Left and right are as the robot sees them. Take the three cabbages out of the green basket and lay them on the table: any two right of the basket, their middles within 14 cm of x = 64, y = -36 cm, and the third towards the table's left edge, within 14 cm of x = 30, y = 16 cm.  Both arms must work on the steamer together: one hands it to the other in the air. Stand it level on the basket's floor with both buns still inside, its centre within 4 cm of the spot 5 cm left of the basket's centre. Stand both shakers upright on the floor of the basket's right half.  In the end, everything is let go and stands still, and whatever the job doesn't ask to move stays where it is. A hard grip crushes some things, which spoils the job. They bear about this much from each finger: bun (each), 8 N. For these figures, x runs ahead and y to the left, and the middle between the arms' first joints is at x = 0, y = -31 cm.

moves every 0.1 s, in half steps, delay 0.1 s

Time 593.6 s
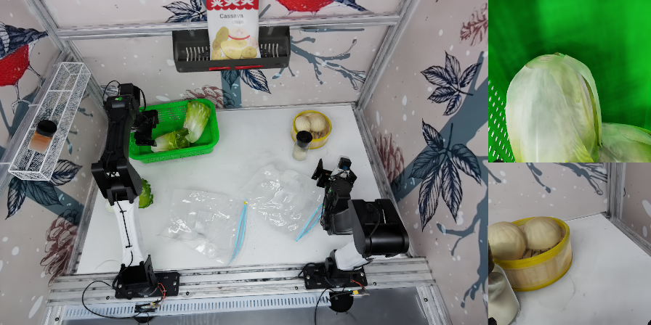C559 R580716382525514596596509474093 L409715415516594530502469595089

L502506511500498507500
L501504509500500507500
L501506509500500507500
L502508506500500507500
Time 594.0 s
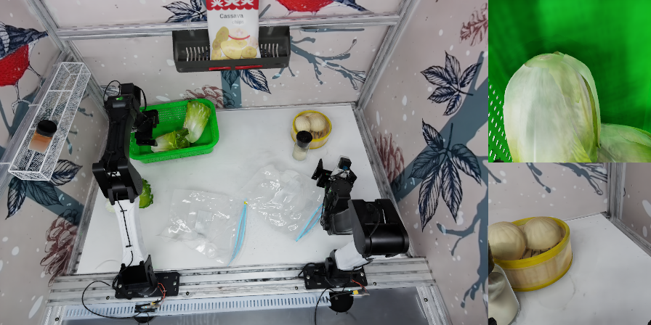C559 R580716382525514596596509474093 L409715416516594531501469595089

L500510504500500507500
L498506504
L493506504
L493506504
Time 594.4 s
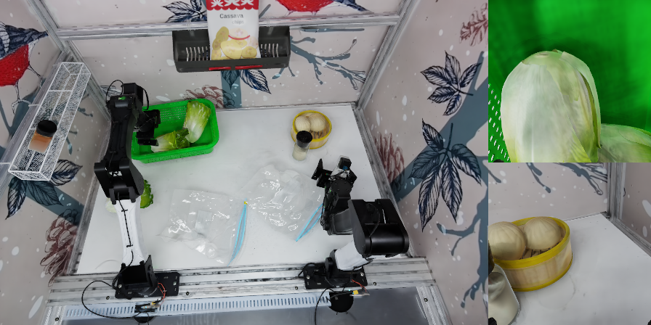C559 R580716382525514596596509474093 L410715416514594530503469595089

L495506503
L497504502
hold
hold
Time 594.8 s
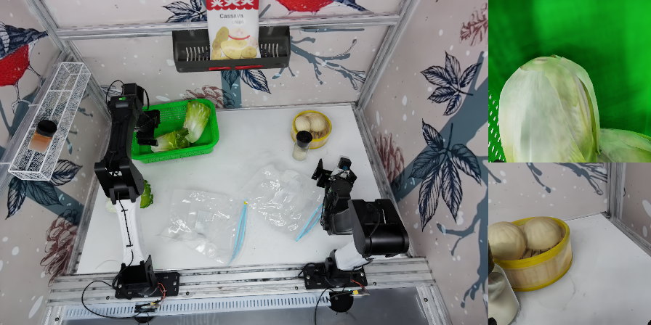C559 R580716382525514596596509474093 L410716416513594531503469595089

hold
hold
hold
hold
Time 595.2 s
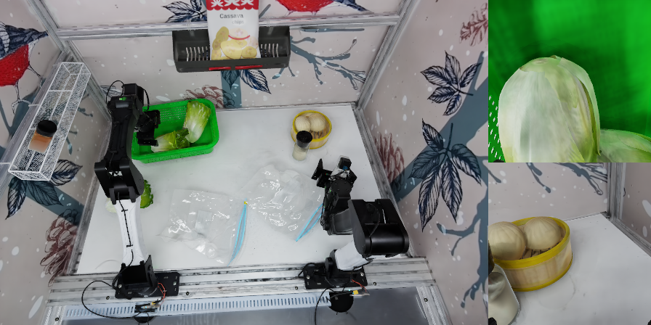C559 R580716382525514596596509474093 L410716416513594530503469595089

hold
L503506498499500498500
L505514497496502498500
L510530496495504496500
L513538499494504494500
L513552501492504495500
